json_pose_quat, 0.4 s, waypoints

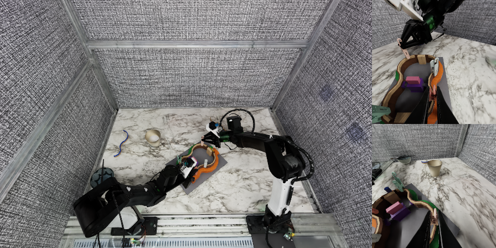R 399 -30 117, 14 92 -36, 99 -15 -2, 12. L 225 29 105, 56 -75 -34, -80 -60 0, 12. Camera -127 75 880, 64 -1 -77, -1 -100 0
{"right": {"position": [0.399, -0.030, 0.117], "rotation": [0.376, -0.629, -0.531, -0.426], "gripper": 0.012}, "left": {"position": [0.225, 0.029, 0.105], "rotation": [0.258, 0.733, -0.367, 0.511], "gripper": 0.012}}

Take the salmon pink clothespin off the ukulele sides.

{"right": {"position": [0.400, -0.030, 0.149], "rotation": [0.373, -0.620, -0.536, -0.434], "gripper": 0.000}, "left": {"position": [0.225, 0.030, 0.130], "rotation": [0.258, 0.731, -0.367, 0.513], "gripper": 0.000}}
